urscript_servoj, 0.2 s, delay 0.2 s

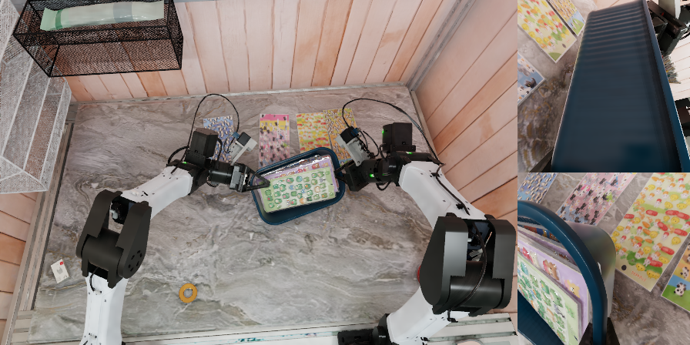R joints -8 106 70 -33 -35 -28, 410 -260 90, 36 53 -76, 52 -79 -31, 7. L joints -25 136 92 -4 68 -13, 406 -57 83, -16 -95 -28, -54 -15 83, 69. Camera 55 -32 861, 43 -2 -90, -7 -100 -1
servoj([-0.1329, 1.8456, 1.2223, -0.5827, -0.6143, -0.4929]) # right
rq_move(236) # right
servoj([-0.4362, 2.3678, 1.6070, -0.0760, 1.1814, -0.2355]) # left
rq_move(63) # left

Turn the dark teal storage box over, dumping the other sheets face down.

servoj([-0.1795, 1.8382, 1.1511, -0.4454, -0.7245, -0.5364]) # right
rq_move(255) # right
servoj([-0.4654, 2.3244, 1.6916, -0.2212, 1.0786, -0.1450]) # left
rq_move(173) # left
